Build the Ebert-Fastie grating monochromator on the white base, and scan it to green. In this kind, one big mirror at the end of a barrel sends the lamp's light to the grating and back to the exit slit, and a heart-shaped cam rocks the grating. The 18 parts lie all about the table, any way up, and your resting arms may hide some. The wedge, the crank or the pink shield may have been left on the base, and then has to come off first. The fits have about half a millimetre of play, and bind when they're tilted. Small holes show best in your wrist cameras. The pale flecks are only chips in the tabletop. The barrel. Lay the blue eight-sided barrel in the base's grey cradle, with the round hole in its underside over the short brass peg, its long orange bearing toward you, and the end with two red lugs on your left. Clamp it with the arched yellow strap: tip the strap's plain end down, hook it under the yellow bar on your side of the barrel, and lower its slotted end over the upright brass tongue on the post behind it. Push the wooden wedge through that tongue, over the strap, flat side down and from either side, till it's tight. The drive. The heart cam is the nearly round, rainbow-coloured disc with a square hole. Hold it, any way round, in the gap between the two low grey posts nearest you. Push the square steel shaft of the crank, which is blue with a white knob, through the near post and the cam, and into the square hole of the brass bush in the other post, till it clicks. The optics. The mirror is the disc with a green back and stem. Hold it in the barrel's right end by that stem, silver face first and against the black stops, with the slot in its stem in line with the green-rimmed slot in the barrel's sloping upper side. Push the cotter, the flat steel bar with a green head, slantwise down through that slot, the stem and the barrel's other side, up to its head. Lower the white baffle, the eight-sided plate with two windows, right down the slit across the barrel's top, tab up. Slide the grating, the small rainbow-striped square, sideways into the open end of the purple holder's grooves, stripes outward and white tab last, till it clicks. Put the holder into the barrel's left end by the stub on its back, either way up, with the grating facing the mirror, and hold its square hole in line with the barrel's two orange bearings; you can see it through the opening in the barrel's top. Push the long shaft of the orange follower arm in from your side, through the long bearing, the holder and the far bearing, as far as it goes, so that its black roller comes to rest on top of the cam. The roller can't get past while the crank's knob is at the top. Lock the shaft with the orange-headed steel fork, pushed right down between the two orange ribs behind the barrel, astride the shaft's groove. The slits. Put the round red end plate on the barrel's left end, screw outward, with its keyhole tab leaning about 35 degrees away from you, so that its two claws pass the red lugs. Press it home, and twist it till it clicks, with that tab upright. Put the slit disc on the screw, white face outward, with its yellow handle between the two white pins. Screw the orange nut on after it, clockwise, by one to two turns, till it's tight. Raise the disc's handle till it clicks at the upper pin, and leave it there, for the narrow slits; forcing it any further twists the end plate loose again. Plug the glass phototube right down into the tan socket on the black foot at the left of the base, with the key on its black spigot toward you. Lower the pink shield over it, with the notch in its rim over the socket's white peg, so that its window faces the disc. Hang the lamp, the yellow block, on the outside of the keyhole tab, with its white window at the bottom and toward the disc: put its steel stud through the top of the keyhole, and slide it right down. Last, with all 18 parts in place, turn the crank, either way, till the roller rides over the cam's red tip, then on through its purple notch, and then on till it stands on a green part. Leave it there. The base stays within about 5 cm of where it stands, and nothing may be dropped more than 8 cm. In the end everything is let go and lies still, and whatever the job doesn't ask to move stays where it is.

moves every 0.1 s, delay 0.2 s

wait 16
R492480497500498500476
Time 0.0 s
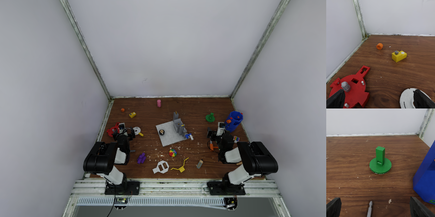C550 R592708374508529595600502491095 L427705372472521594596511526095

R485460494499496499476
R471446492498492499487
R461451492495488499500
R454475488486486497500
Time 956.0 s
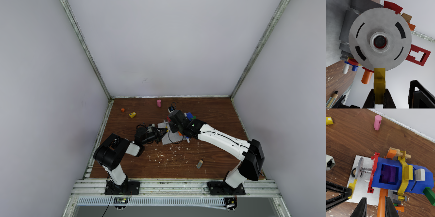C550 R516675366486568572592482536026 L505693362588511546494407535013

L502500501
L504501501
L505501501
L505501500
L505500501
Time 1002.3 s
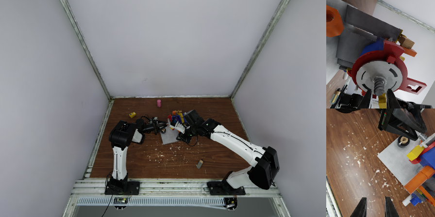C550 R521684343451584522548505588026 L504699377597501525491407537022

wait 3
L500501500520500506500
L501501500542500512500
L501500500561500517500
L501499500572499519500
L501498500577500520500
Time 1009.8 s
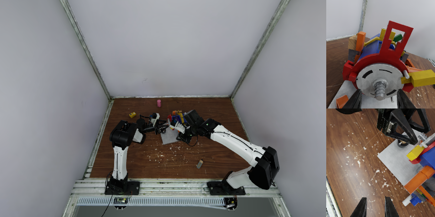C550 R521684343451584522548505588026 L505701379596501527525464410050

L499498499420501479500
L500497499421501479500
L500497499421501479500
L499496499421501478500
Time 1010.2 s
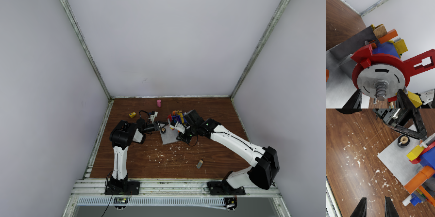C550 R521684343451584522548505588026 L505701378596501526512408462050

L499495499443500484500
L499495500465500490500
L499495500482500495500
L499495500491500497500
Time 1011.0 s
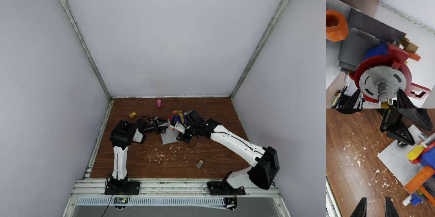C550 R521684343451584522548505588026 L505701378597502526492408538050

L499494500
L499494500
L499495500
L499495500
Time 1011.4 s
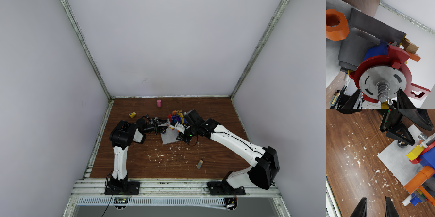C550 R521684343451584522548505588026 L505701378597502526492408539050

L499495500
L500495500501500499472
L500495500501500500472
L499495500502500500484
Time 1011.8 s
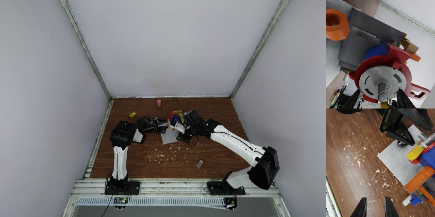C550 R521684343451584522548505588026 L505701378597502526491409540044

L499495500
L500495499
L500495499
L500495499
L500495499
L499495499
L499496499
L500497499
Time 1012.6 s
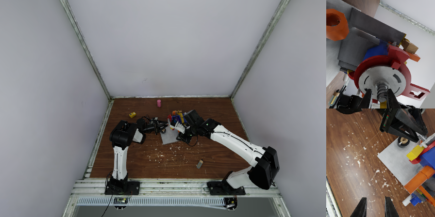C550 R521684343451584522548505588026 L505700378597502526491409540022

hold
hold
hold
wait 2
L500499499522500506500
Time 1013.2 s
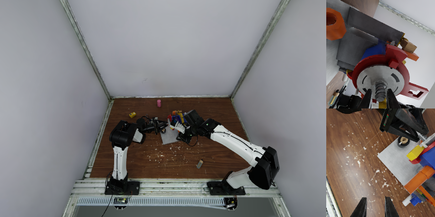C550 R521684343451584522548505588026 L505700378597502526491408539022

L500500499543500512500
L500500500561500516500
L500500500570500519500
L501500500574499520500
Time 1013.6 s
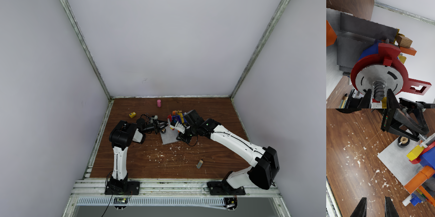C550 R521684343451584522548505588026 L505700378597501526497402517022

L501500500577499521500
L501501500578499521500
L501501500579500521500
L501501500579500521500
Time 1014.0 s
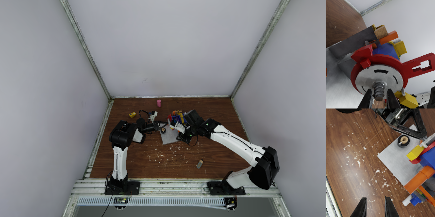C550 R521684343451584522548505588026 L505700378596501527515415450022

L502501500579500521500
L502501500579499521500
L502501501580499521500
L502501501580499521500
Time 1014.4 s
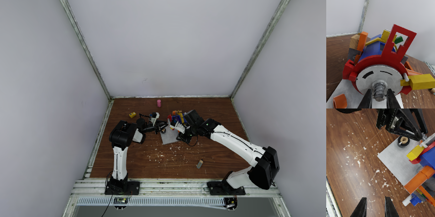C550 R521684343451584522548505588026 L505701379596501527526476407022

L502501501580500521500
L502501501580499521500
L502501501579499521500
L502501501579499521500
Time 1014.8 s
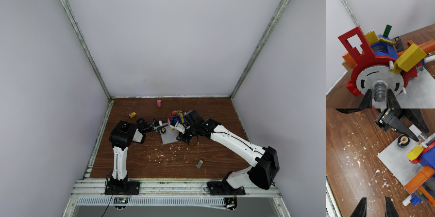C550 R521684343451584522548505588026 L505701380596500527523552418022

L502502501579499521500
L503502501579499521500
L503502502579499521500
L502502502556499516500
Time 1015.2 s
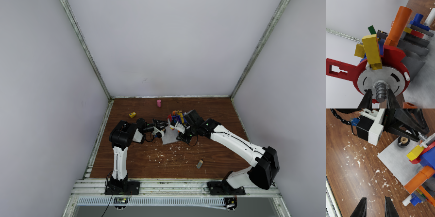C550 R521684343451584522548505588026 L505700380597499526507597478022

L502503502534500510500
L502503503517500505500
L502503503507500502500
L502502503
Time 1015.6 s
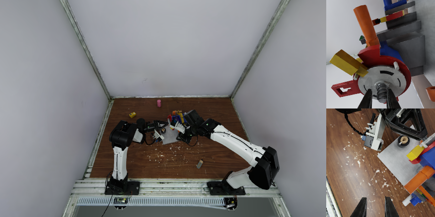C550 R521684343451584522548505588026 L505699380597499525492594532022

L502502503
L502502503
L502502503
L502502503
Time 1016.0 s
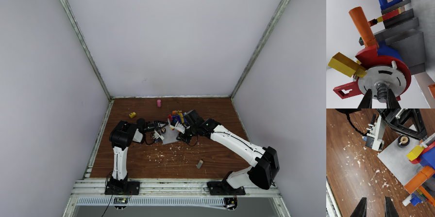C550 R521684343451584522548505588026 L505699380597499525491592537022

L502502503
L501503502
L501503501
L501503500
L501503500498500500528
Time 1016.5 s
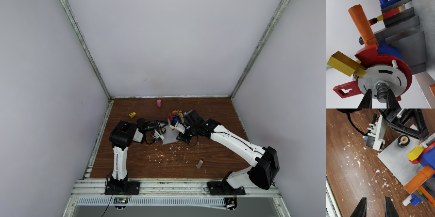C550 R521684343451584522548505588026 L506699380597499525491592537022

L501503500498500500528
L500504500498500500516
L499505500
L499505500
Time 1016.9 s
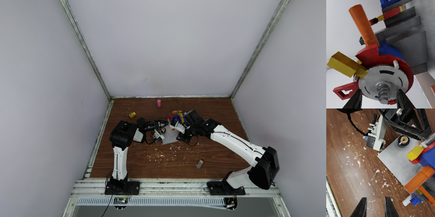C550 R521684343451584522548505588026 L506698380597499525491592538049

L499505500
L499505500
L499505500
L499505500
L499504500
L499502500
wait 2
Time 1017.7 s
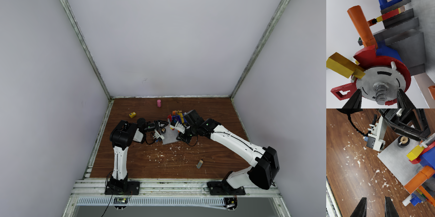C550 R521684343451584522548505588026 L506699380597499525491593536050

L490501498
L480501495
L473501491
L468500489
L467493499498500500500
L466488509495500500500
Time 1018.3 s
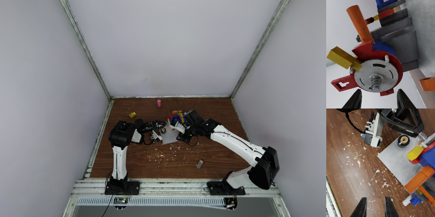C550 R521684343451584522548505588026 L501701380596500527490594534050

L470485513494500500500
L478487523488501500500
L486492529482502500500
L492496525482502500500
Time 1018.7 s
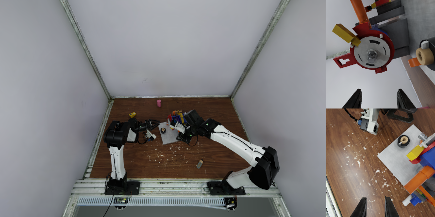C550 R521684343451584522548505588026 L490701384595502531489595529050

L493502524478501501500
L494509524472501501500
L494510526469501500500
L494513526467501500500
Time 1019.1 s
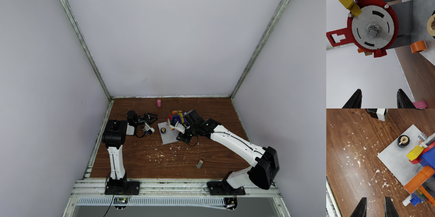C550 R521684343451584522548505588026 L487698395595506530489598517050

L495520519464501500500
L496521514462502500500
L497519509462502499500
L498517505463502499500
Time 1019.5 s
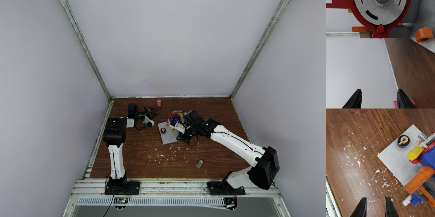C550 R521684343451584522548505588026 L486699406595514529488599493050

L498516500463501499500
L499515497463501499500
L500514494463501499500
L501513492464501499500
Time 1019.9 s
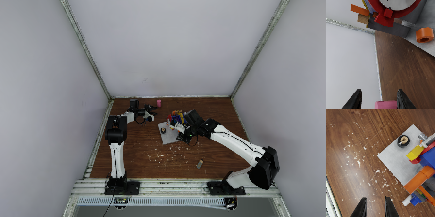C550 R521684343451584522548505588026 L486702411594522524487593464050

L502513488463501499500
L503513485463502499500
L503512483464502499500
L503511481464501499500
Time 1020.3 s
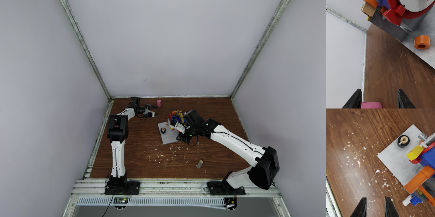C550 R521684343451584522548505588026 L486704413594529518487579439050

L505510476463501499500
L506509475464501499500
L508508474464502500500
L509508472464502500500
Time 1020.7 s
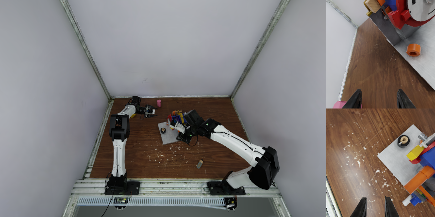C550 R521684343451584522548505588026 L486708411593534510487558419050

L510508470464502500500
L510510467463502501500
L512513468466503501500
L513515470470503501500
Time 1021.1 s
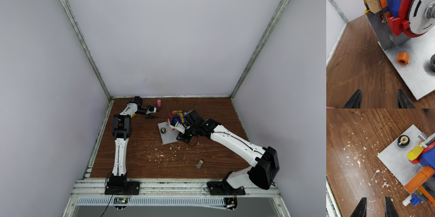C550 R521684343451584522548505588026 L488711407593537499486533407050

L512515472473503501500
L508509477480502500500
L509503483487501499500
L510499487491500499500
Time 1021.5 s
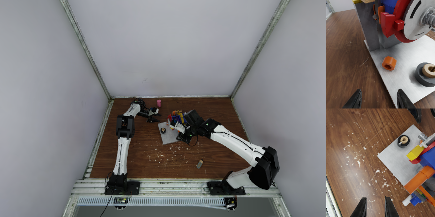C550 R521684343451584522548505588026 L492716401592538488483510402050

L512499488493500499500
L513495491496501498500
L512491494
L511488495
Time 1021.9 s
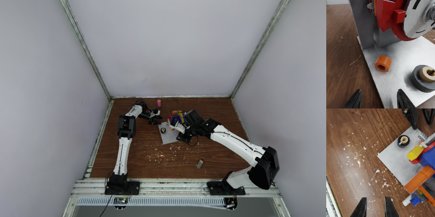C550 R521684343451584522548505588026 L494721398591538484483501402050

L510489495
L508488494
L507484495
L504482496
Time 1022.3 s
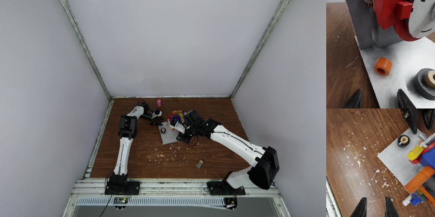C550 R521684343451584522548505588026 L497723397591538484482500402050

L503481496
L503480496
L503480495
L502480495
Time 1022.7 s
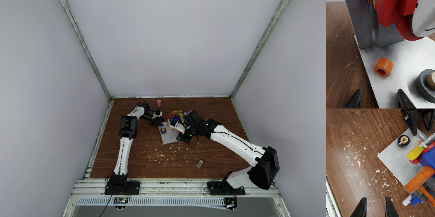C550 R521684343451584522548505588026 L498724397591538484483500402050

L502480495
L502479495
L503479495
L503480495
L502479495
L502479495
L502480495
L503479495
L503479495
L503479495
L502480495
L503479495
L502481495
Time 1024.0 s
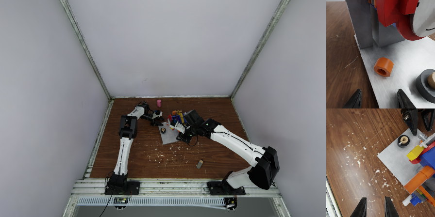C550 R521684343451584522548505588026 L498724397591538484483500401050

L502484495
L502486494
L502486494
L502486494
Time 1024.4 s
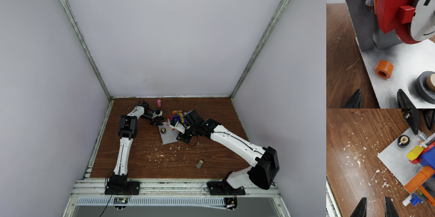C550 R521684343451584522548505588026 L498722397591538484483501402050

L502486495
L502486495
L502487495
L502489495
L502489496
L502489496
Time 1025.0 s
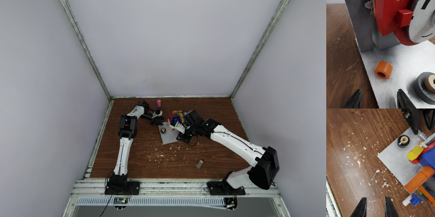C550 R521684343451584522548505588026 L498721397591538484483501402050

L502489496
L502489496
L502489496
L502489496
L502489496
L502490497
L501493498
L501497499
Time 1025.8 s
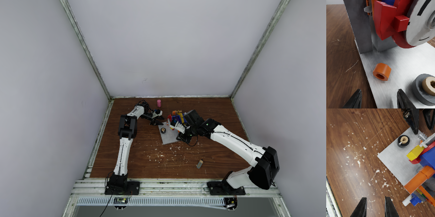C550 R521684343451584522548505588026 L498720397591537484482500402050

hold
hold
hold
L504501499
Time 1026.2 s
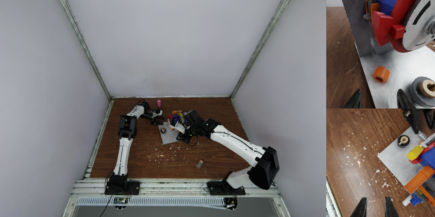C550 R521684343451584522548505588026 L498719396592536483482500402050

L507503498500502500500
L510504497
L511504498500502500500
L511506499500502500500
L510507500501502499500
L509509501
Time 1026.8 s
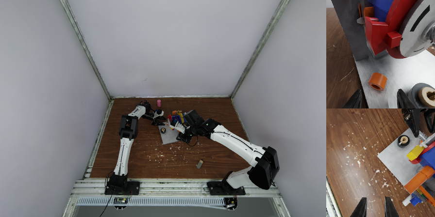C550 R521684343451584522548505588026 L502719394591536481480500402050

L508510502
L508512503
L508513502
L508514501
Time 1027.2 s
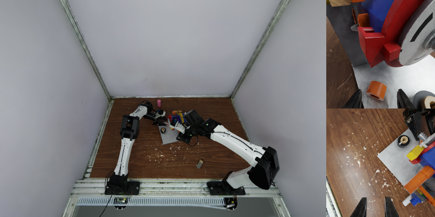C550 R521684343451584522548505588026 L505718394591535480477502403050

L509513500
L506510502
L503507503
L501503505
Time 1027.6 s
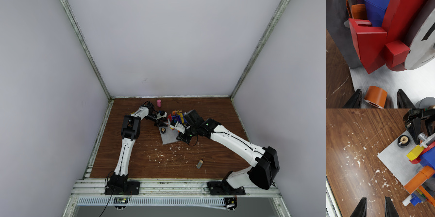C550 R521684343451584522548505588026 L507721393591535479477501403050

L500503504
L499503504
L499504503
L499504503
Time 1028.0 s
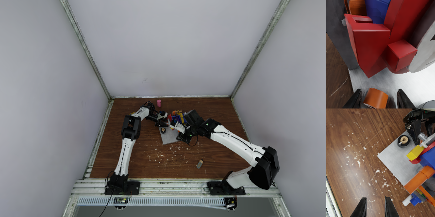C550 R521684343451584522548505588026 L508721393591535479477501403050

L499503503
L499504503
L499504503
L499503503
L499503503
L499503503
L499503503
L499503503
L499503503
L499504502
L499503501
L499503501499499501464
